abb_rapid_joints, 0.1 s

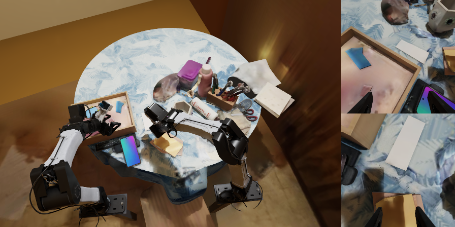R joints 49 113 87 -39 5 11, 320 40 88, 34 28 -90, 61 -79 -1, 46. L joints 8 81 53 -26 39 37, 357 251 148, 54 -56 -63, -70 -72 4, 74. Camera -139 -7 942, 54 -3 -84, -9 -100 -2
T_ROB_R: MoveAbsJ [49.2,113.0,87.0,-38.6,4.8,10.5], vmax, fine, tool0;
T_ROB_R: g_MoveTo 45.7;
T_ROB_L: MoveAbsJ [7.7,81.3,53.4,-26.1,38.9,37.4], vmax, fine, tool0;
T_ROB_L: g_MoveTo 74.1;

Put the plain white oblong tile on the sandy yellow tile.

T_ROB_R: MoveAbsJ [49.7,124.0,101.9,-46.3,9.6,21.6], vmax, fine, tool0;
T_ROB_R: g_MoveTo 67.1;
T_ROB_L: g_MoveTo 73.3;
